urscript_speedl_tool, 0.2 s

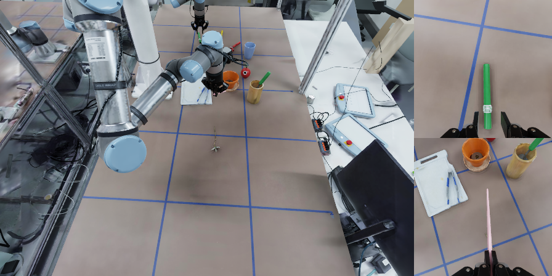R 42 733 777, 7 98 16, 91 0 -41, 7. L -58 925 1687, -2 97 25, 99 -1 12, 40. Camera 1006, 0 82 57, 100 0 0

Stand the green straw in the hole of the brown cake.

speedl(in_tool([0.000, 0.000, 0.000, 0.00, 0.00, 0.00]), a=5) # right
rq_move(255) # right
speedl(in_tool([0.001, 0.000, -0.004, 0.00, 0.00, 0.00]), a=5) # left
rq_move(138) # left
